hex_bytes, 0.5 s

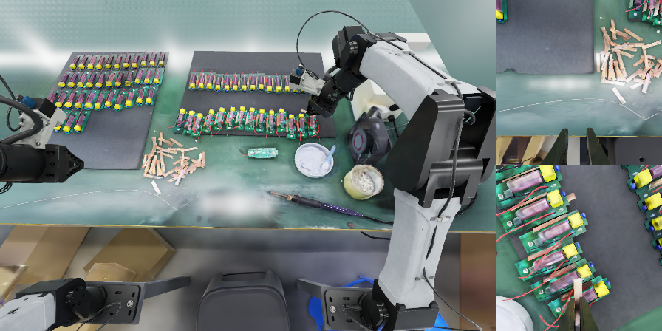R 180 503 420, -30 94 18, 47 -2 88, 6. L -371 391 192, 1 91 41, 100 0 -3, 19. Camera 566, -1 90 43, 100 1 0

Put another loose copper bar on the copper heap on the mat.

80080181580E7F77FEF96800800800800800800C86
